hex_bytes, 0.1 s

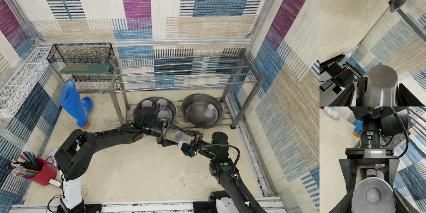R 84 686 375, -81 19 56, 29 -70 65, 60. L 74 714 398, 95 30 -10, 28 -69 66, 68. Camera 885, -1 78 63, 100 1 0

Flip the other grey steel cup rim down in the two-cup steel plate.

8008008008008008006DB800807803800800800436
